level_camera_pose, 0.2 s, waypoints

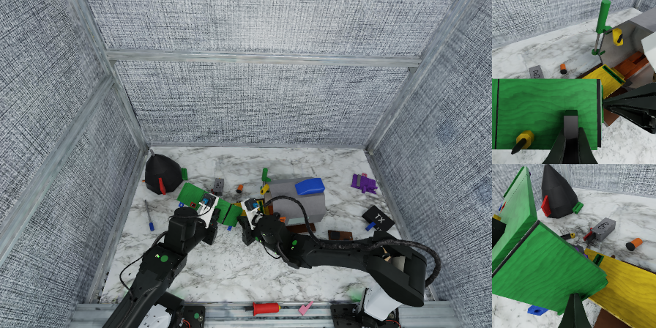R -1 765 370, -66 41 63, 74 20 64, 0. L -83 705 351, 41 52 75, 88 0 -48, 12. Camera 900, 2 78 63, 100 -3 0
R500691342434541563574520564000 L479676338541552575588500452012

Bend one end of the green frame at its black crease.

R498689345434539564574520565000 L480675338542551575587499452000
